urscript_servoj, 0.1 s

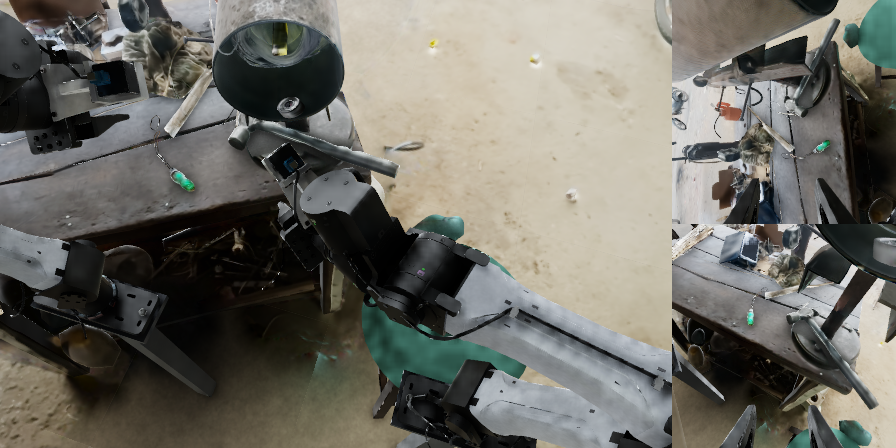R joints 72 59 49 -21 18 0, 154 -6 239, 54 68 -49, 82 -55 15, 39. L joints -70 57 95 -93 -37 16, 147 205 365, 73 -22 -65, -68 -37 -63, 40. Camera -151 -154 785, 46 14 -88, 30 -95 0
servoj([1.2622, 1.0235, 0.8535, -0.3677, 0.3175, -0.0031]) # right
rq_move(149) # right
servoj([-1.2140, 0.9888, 1.6590, -1.6271, -0.6417, 0.2748]) # left
rq_move(147) # left

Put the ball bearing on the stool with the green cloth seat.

servoj([1.2169, 1.0840, 1.1304, -0.5412, 0.3925, 0.0438]) # right
rq_move(141) # right
rq_move(146) # left
